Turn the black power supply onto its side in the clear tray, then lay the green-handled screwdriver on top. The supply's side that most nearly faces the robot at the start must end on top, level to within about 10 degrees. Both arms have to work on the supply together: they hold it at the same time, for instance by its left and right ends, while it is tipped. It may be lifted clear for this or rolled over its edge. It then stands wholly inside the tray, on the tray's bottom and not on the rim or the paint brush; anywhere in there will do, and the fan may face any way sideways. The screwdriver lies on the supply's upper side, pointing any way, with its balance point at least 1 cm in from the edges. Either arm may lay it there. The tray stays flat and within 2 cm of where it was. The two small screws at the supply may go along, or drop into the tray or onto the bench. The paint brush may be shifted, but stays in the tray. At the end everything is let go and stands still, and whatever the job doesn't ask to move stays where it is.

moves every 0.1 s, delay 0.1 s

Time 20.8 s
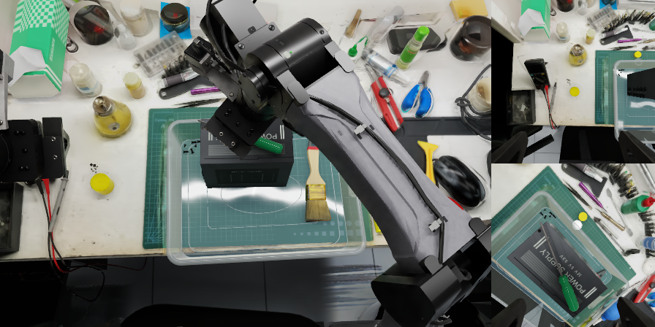C571 R505643323484595528563488577090 L434625305495588548600503504091

R504501498
R502503499
R500503500
R499503500
R499502500
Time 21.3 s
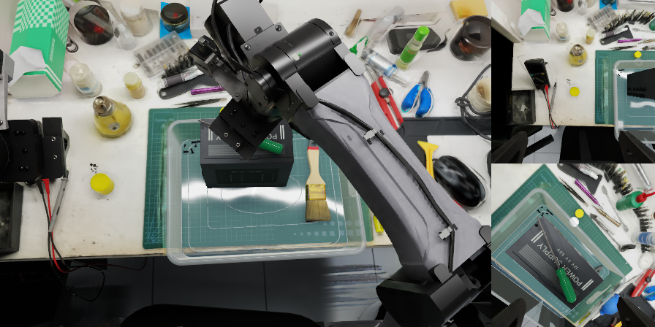C571 R507643323486595528563487576090 L434625305495588548600503504091

R499502500
R499502500
R498502500
R499502500
R499502500
R499502501
R499502500
R499502500
R499502500
R499502501
R499502501
R500502501
R499502501
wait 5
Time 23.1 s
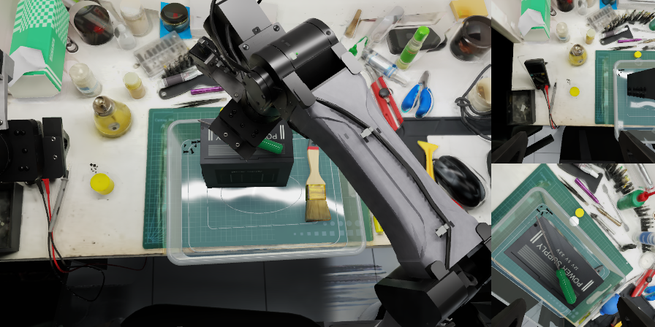C571 R507644323486595527563487577091 L434625305495588548600503504091

hold
hold
hold
hold
hold
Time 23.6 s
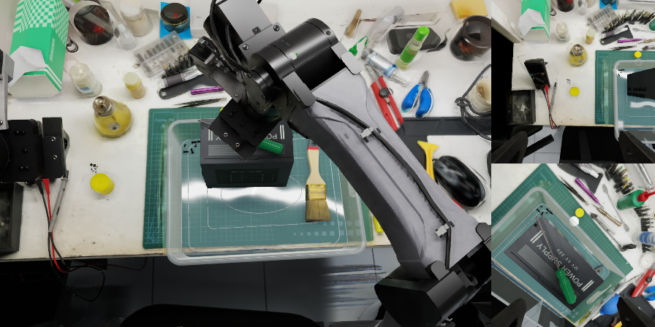C571 R507644323486595527563487577091 L434625305495588548600503504091

done
